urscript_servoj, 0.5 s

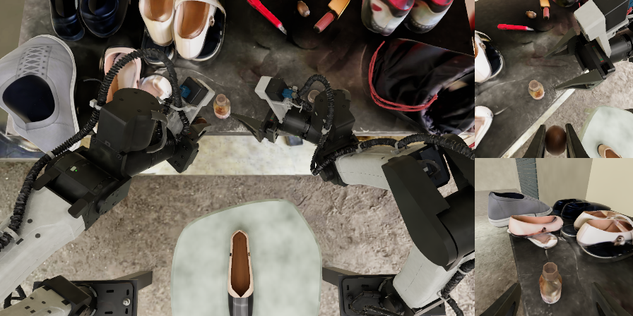R joints 25 117 45 62 -38 -7, 388 -19 596, 45 88 -15, 89 -45 1, 70. L joints -34 79 54 -16 11 6, 314 62 670, 51 -57 -64, -72 -70 5, 20. Camera 110 4 1251, 24 -1 -97, -2 -100 1
servoj([0.4284, 2.0458, 0.7774, 1.0758, -0.6618, -0.1251]) # right
rq_move(66) # right
servoj([-0.5891, 1.3823, 0.9453, -0.2767, 0.1887, 0.0999]) # left
rq_move(200) # left

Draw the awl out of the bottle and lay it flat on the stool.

servoj([0.3427, 1.7695, 0.8596, 0.3583, -0.6314, -0.2972]) # right
rq_move(79) # right
servoj([-0.7372, 1.3479, 0.9465, -0.6097, -0.0298, -0.1281]) # left
rq_move(231) # left
